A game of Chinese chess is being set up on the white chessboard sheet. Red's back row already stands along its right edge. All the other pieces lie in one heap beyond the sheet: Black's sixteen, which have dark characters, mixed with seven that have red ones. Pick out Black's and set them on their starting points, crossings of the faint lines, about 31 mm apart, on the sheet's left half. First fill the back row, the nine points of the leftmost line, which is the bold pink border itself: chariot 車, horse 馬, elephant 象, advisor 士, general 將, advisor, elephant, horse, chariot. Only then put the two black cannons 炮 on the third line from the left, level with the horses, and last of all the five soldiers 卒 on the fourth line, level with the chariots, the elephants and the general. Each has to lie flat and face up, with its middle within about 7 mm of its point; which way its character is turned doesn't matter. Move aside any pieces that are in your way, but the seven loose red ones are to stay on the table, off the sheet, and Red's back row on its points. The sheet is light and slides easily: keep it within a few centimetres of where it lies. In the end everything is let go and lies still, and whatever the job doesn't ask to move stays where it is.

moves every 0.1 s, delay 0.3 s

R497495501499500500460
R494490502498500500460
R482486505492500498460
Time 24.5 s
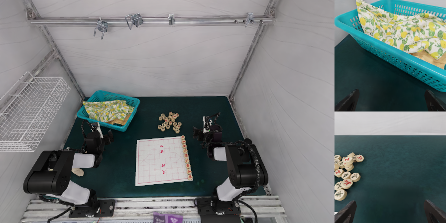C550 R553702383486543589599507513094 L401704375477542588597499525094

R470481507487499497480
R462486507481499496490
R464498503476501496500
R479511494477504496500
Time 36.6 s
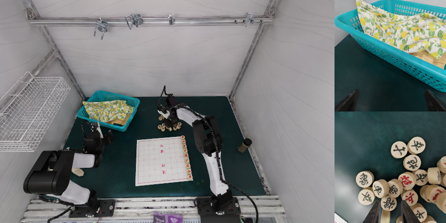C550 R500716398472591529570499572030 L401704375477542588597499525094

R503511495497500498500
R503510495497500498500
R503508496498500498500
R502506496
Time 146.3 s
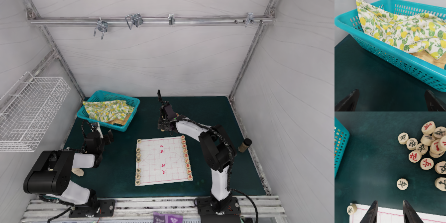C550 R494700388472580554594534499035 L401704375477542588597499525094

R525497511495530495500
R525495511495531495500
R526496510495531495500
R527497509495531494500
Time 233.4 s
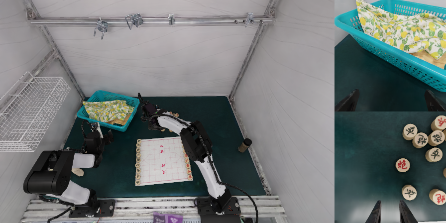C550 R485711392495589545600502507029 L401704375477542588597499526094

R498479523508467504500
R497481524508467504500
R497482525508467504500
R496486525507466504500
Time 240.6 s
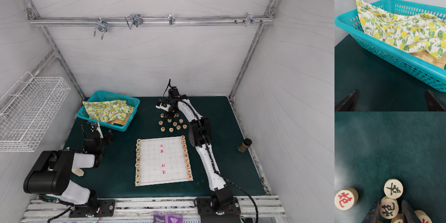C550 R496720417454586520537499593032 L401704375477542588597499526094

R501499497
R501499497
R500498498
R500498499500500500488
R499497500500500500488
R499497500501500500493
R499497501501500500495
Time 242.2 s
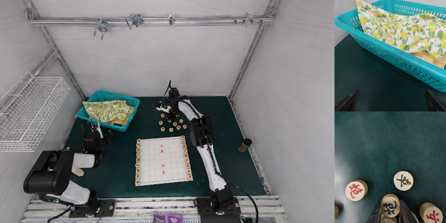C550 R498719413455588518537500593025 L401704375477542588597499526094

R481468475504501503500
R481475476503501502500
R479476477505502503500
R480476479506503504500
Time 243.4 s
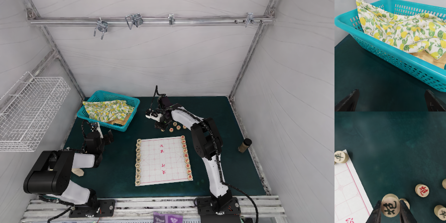C550 R483707385453586520536498593025 L401704375477542588597499526094

R478491477505505505500
R481492481505505505500
R486490491505505505500
R489491496505504505500
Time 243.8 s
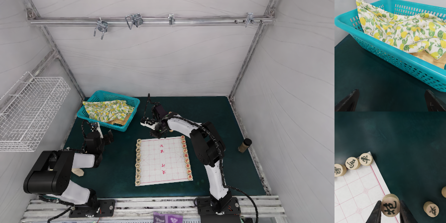C550 R476709372453586520537499593025 L401704375477542588597499526094

R491491498506504505500
R492493497505504505500
R491493496505503504500
R491489502505502505500
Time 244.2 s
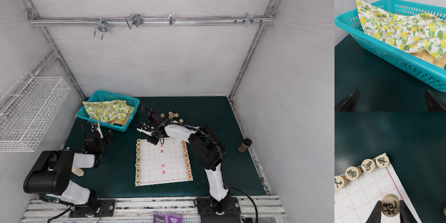C550 R473711366453586521539499592025 L401704375477542588597499526094

R494489505505502504500
R496491506504502504500
R497494505503502503500
R497497504502502502500
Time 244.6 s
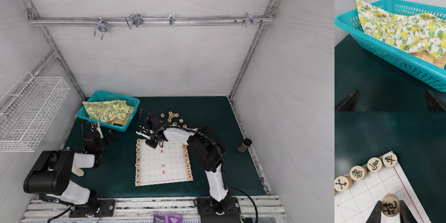C550 R471713362453586522539498592025 L401704375477542588597499526094

R497498504502502502500
R497498504502501502500
R497498504502501502500
R497498504502501502500
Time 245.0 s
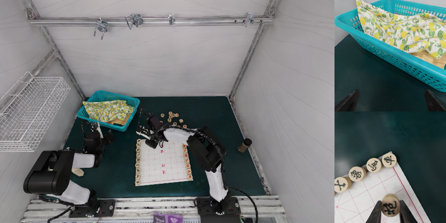C550 R471713362453586522540498592025 L401704375477542588597499526094

R497498504502501502500
R497498504502501502500
R497498504502501502500
R498499503
R499499502
hold
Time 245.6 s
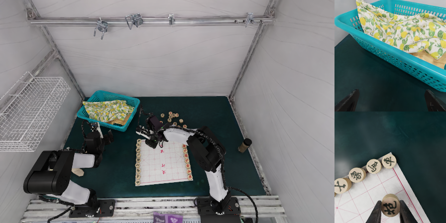C550 R471713363453585523540498591025 L401704375477542588597499526094

hold
hold
hold
hold
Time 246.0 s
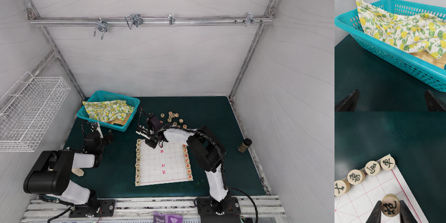C550 R470713363452584524541497591025 L401704375477542588597499526094

R501505499499500499500
R501511498
R502516497497500498500
R503520496497500497500
R502519497496500497500
R502519497497500497500
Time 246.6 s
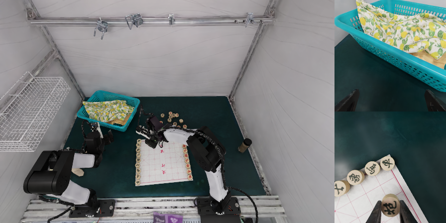C550 R471714363452584524541497591025 L401704375477542588597499526094

R502515497497500497500
R502512498498500498500
R501510498
R501510498
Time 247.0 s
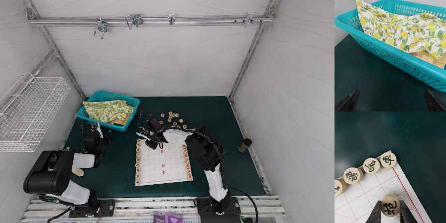C550 R471717363453585523541498591025 L401704375477542588597499526094

R502510498
R502510498
R502509499498500498516
R501506499499500499516
R501502500499500499511
hold
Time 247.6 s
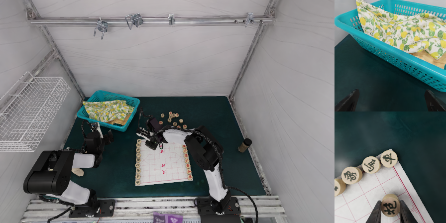C550 R471718362454586522541499591027 L401704375477542588597499526094

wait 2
R499489502502500502500
R497478503504500503500
R496464505505501505494
R495450508507501507494
R499445516508508508500
R504447523507515507500
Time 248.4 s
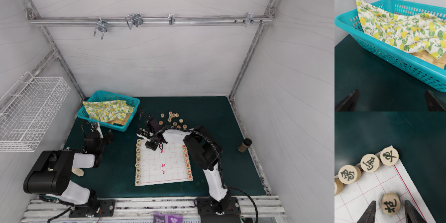C550 R471719362455587521541499591039 L401704375477542588597499526094

R511458528506521506500
R516468531504525505500
R521473535504528504500
R521472537504530505500
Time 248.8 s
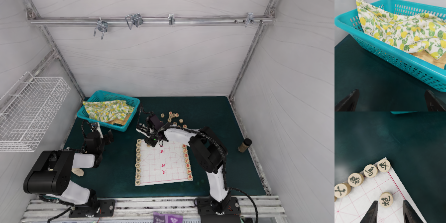C550 R471709365452583529547497588035 L401704375477542588597499526094

R520472538505530506500
R521474538505531506500
R523478538505531505500
R523481539505531505500
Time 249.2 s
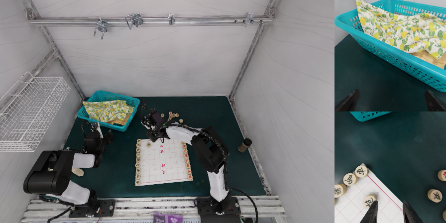C550 R476706374460582541568497573035 L401704375477542588597499526094

R524487538504531504500
R525493536503531503500
R527497535503531503500
R527496535503531503500
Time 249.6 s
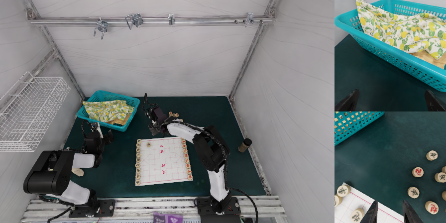C550 R481701384470579554586498551035 L401704375477542588597499526094

R528495535503531503500
R528494536504531503500
R529496534504531502500
R530498532503532502500
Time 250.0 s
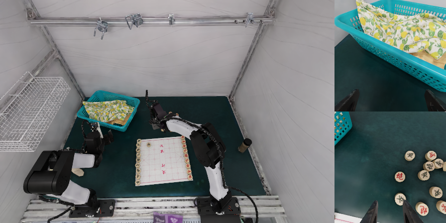C550 R487701394484578561597500526035 L401704375477542588597499526094

R531500531503532502500
R532500530503532502500
R533502529503532501500
R533504527502531501500
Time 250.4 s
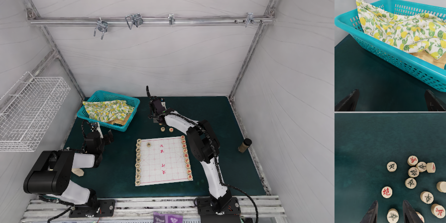C550 R493702404499576565600503498035 L401704375477542588597499526094

R527503518502524500500
R526505512501520499500
R524505509501516498500
R521504512501515498500
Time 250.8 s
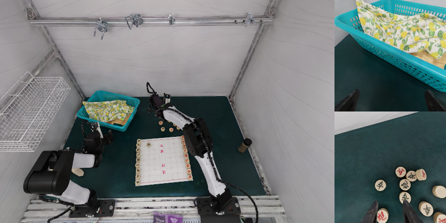C550 R499703414514575564595508471035 L401704375477542588597499526094

R521503511501513498500
R518504507501510497500
R516504503500507496500
R513505502500505496500
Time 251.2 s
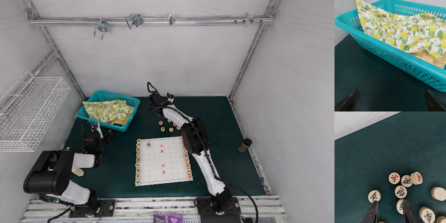C550 R502706417522576562590509458035 L401704375477542588597499526094

R512505503500504496500
R512505503500504496500
R512503504501503496500
R512499504501503497500
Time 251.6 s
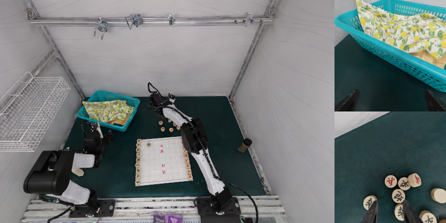C550 R504709418525576560588508454035 L401704375477542588597499526094

R511497504502503497500
R511497504502503497500
R510497503502503497500
R510497503502503497500
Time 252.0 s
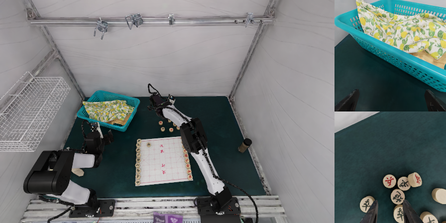C550 R505711418525577559588507453035 L401704375477542588597499526094

R509497503502502497500
R507498502
R503499501
hold
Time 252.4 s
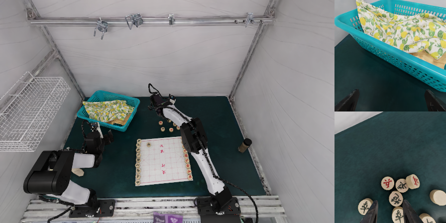C550 R506710418527576559588506452035 L401704375477542588597499526094

hold
hold
hold
R498498500
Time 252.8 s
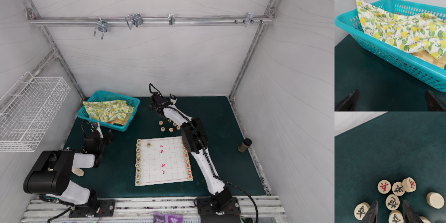C550 R508710419529575559587505451035 L401704375477542588597499526094

R499498500
R499498500
R499498500
R499498500
R499498500
R499504499499500500500
R499510498498500500500
R500515498497500499500
R500521497496500498500
R501526496495500498500
R501529496494500498500
R502525496495500498500
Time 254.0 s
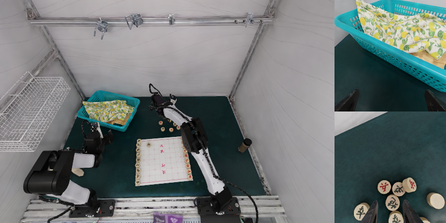C550 R508711419529575559587505451035 L401704375477542588597499526094

R501520497496500499500
R500515497497500499500
R500513498
R500513498
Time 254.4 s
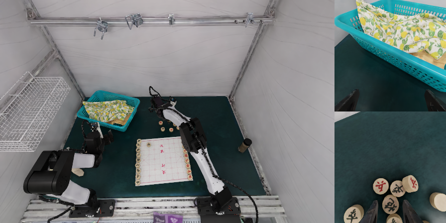C550 R508716418531576557587501451035 L401704375477542588597499526094

R500513498
R500512498
R500511498
R500509498
R499505499
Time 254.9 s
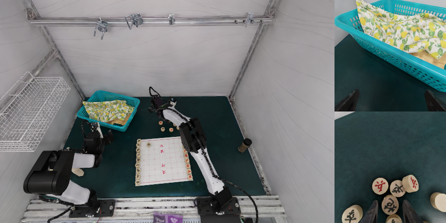C550 R508717418531576556587501451035 L401704375477542588597499526094

R499500500499500501485
R499498500500500501485
R499498499500500501492
R499500498499500500495
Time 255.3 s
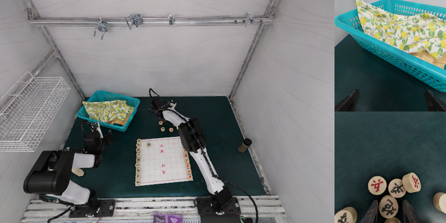C550 R508720418532577555587499451031 L401704375477542588597499526094

R500500499499500500495
R500500499499500500495
R498491500502500502505
R495482499503500503500
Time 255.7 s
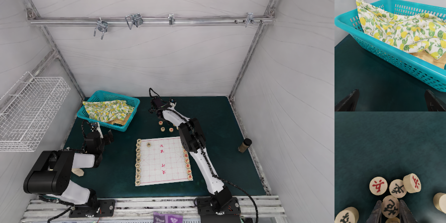C550 R508719418532577555587499451025 L401704375477542588597499526094

R495466501506500504500
R495450504509501506500
R493444500509500506500
R492443496509500506500
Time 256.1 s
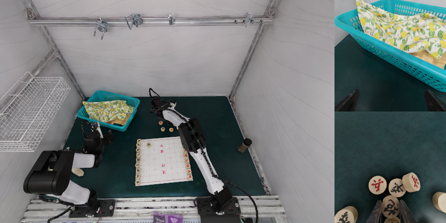C550 R508719418532577555587499451025 L401704375477542588597499526094

R489454480507499504500
R486467466504499503500
R488477472503499502500
R486477474505499503500
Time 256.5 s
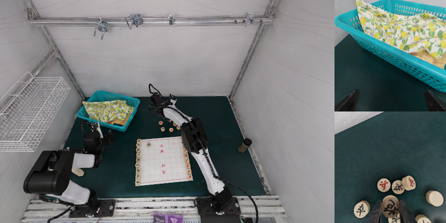C550 R507709417529576559587505451025 L401704375477542588597499526094

R488476472505500503500
R489476464505500503500
R491473477507501504500
R489474475507500504500
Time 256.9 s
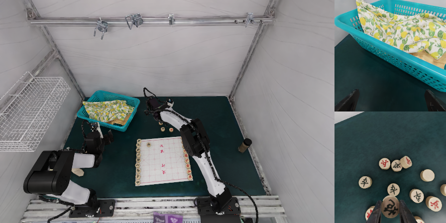C550 R502708406527577557589503454025 L401704375477542588597499526094

R489477474507501504500
R490480465506501502500
R491479475506501502500
R491479474506501502500
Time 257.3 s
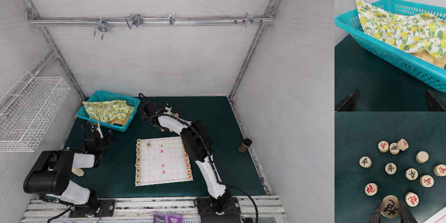C550 R499706395524578557590504456025 L401704375477542588597499526094

R493480471506501502500
R495483463505501501500
R496482473505501501500
R494483472505501502500
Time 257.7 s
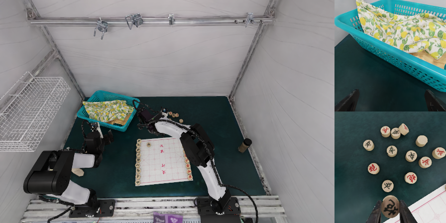C550 R494705385522579558591506458025 L401704375477542588597499526094

R496485469505501501500
R497487462504501500500
R498486471504501500500
R497486471504501501500
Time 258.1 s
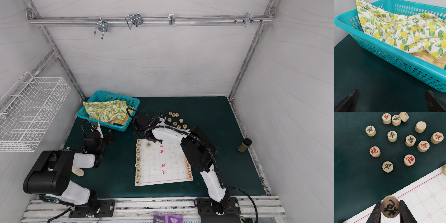C550 R490705373520579558591507460025 L401704375477542588597499526094

R499488469504502501500
R498489462504502500500
R499488471504501500500
R499489470504501500500
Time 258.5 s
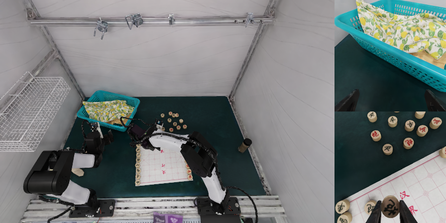C550 R486705364518579559592508462025 L401704375477542588597499526094

R500490469504501500500
R500491463503501500500
R500490471503501499500
R501491471503501499500
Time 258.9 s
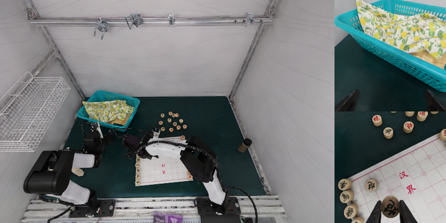C550 R482705352516579559593509463025 L401704375477542588597499526094

R501492469503502500500
R500493463503501500500
R502493471504501499500
R503496472503501499500
